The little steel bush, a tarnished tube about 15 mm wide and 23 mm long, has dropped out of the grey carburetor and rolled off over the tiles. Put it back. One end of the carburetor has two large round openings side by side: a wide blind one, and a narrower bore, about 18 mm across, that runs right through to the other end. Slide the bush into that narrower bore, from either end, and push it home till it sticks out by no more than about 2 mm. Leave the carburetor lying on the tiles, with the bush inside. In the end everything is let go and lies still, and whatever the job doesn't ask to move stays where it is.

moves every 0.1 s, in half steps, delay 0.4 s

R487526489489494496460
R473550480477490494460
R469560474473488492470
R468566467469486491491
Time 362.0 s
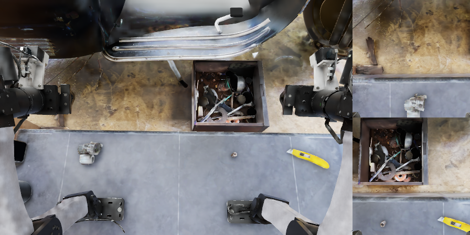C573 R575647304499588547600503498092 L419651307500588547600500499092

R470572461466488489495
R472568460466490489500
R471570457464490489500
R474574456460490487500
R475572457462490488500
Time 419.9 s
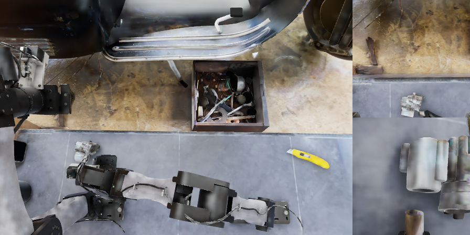C573 R429720272451576543513457589015 L419651307500588547600500499092

R482482508488514504500
R479486509492512505500
R482496508496510505500
R486502510499508504500
R485504512501506503500
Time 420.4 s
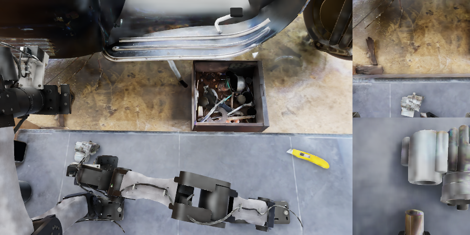C573 R430719270454579540517464592015 L419651307500588547600500499092

R483502511
R483500513503504503500
R485504512
R494516511
R501520509
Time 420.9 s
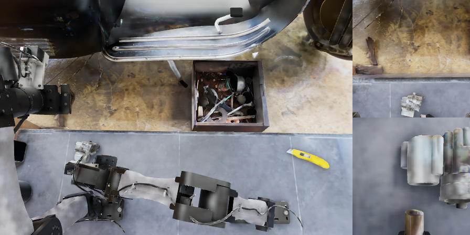C573 R429717270455581538521468592015 L419651307500588547600500499092

R502514507
R499500508
R497492508
R498492506
R496492505
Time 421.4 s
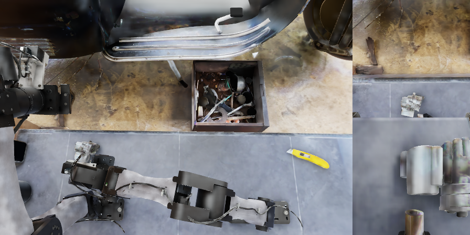C573 R427718270455581538521468592015 L419651307500588547600500499092

R497492503
R495492502
R496494500500500504490
R496494500500500504504
R497494501
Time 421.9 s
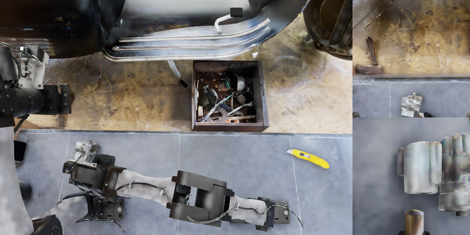C573 R428719271456580540522467592015 L419651307500588547600500499092

R500496500
hold
hold
R503500497
R503500497
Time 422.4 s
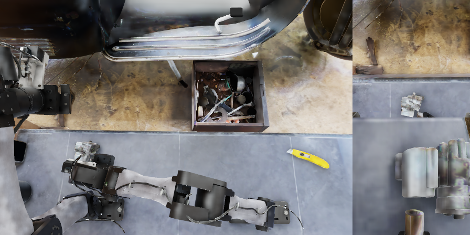C573 R427718271454579540523467592015 L419651307500588547600500499092

R505500498
R505500498
R505500498
R503500497
hold
R500496500
R501496498
R499498504
R495498509
R488498510500498500490
R481498512500498500504
R479498509
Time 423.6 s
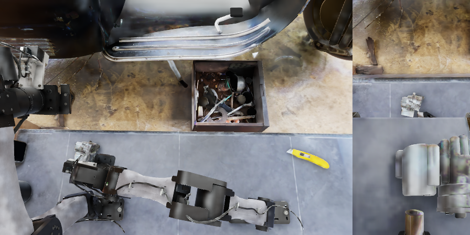C573 R427719271455580540523467592015 L419651307500588547600500499092

R483500506
R491514501
R496520500498496493500
R496520500498496493500
R496520500498496493500
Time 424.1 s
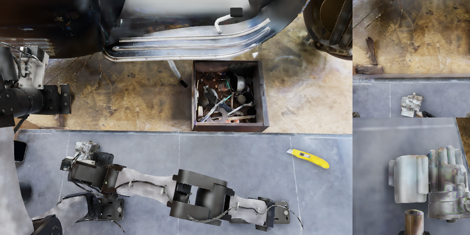C573 R426716273453578541524467591015 L419651307500588547600500499092

R498522499498498493500
R505528498498496493500
R506522496498498493500
R503510497
R503504497
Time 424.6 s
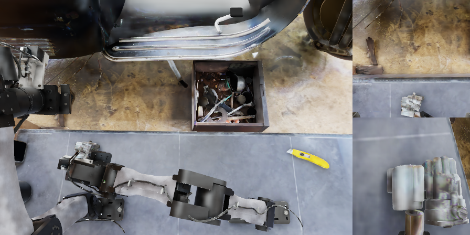C573 R424715273452578541525467591015 L419651307500588547600500499092

hold
hold
hold
R498498499500500500490
R498498499500500500504
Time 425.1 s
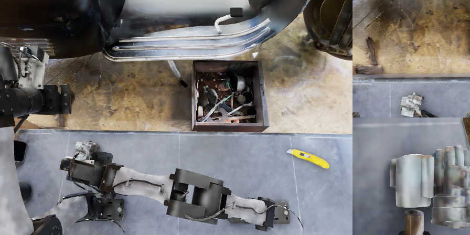C573 R425718273455580540523467592015 L419651307500588547600500499092

hold
R498500499
R494502500
R491502501
R489502500
R491502501
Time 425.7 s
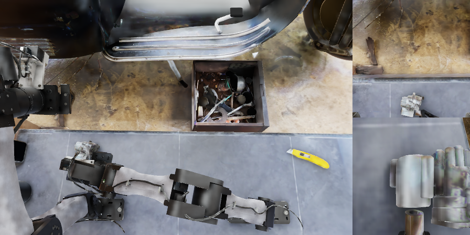C573 R425718273455580540523467592015 L419651307500588547600500499092

R493504502
R493504502
R496504500
R498504499
hold
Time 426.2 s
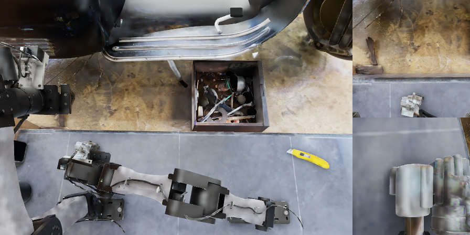C573 R423718274454579540523467592015 L419651307500588547600500499092

hold
hold
hold
hold
hold
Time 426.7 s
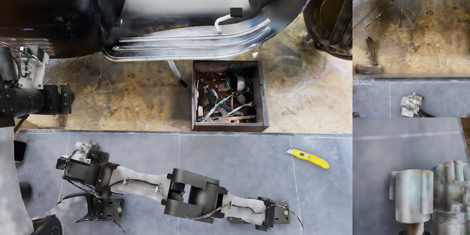C573 R422718274455580540523467592015 L419651307500588547600500499092

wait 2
R497500501499500502490
R496500500
R491500501499500502504
R489500500
R491500501
R494500500
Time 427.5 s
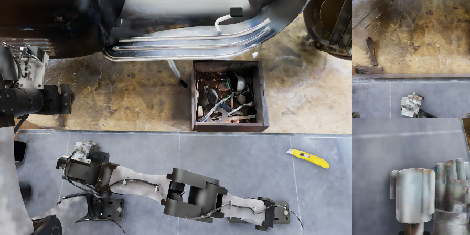C573 R423719274455580540523467592015 L419651307500588547600500499092

R494500500
R494502500
R496502500
hold
hold
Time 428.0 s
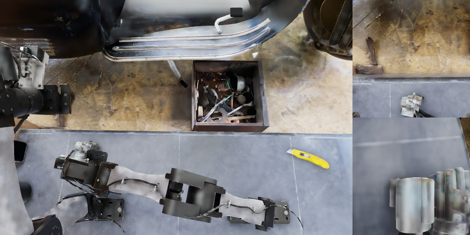C573 R421718274454579540523467592015 L419651307500588547600500499092

hold
hold
R498502499500500500514
hold
hold
